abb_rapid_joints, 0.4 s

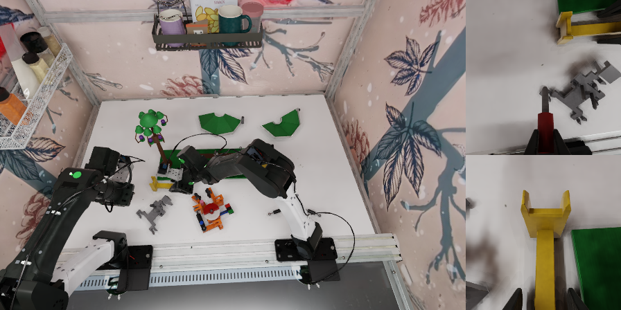R joints 54 125 73 4 -22 -23, 256 158 23, 5 73 -68, 100 -8 -1, 40. L joints -10 49 45 -71 0 1, 158 276 140, 26 -4 -97, -17 -98 -1, 13. Camera -193 -48 893, 55 -3 -83, -4 -100 0
T_ROB_R: MoveAbsJ [54.0,125.0,72.7,4.4,-22.4,-23.2], vmax, fine, tool0;
T_ROB_R: g_MoveTo 40.0;
T_ROB_L: MoveAbsJ [-9.7,49.0,45.2,-70.7,0.0,0.8], vmax, fine, tool0;
T_ROB_L: g_MoveTo 13.4;

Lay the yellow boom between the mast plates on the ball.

T_ROB_R: MoveAbsJ [54.0,125.0,72.8,3.8,-22.2,-22.4], vmax, fine, tool0;
T_ROB_R: g_MoveTo 5.4;
T_ROB_L: g_MoveTo 0.0;
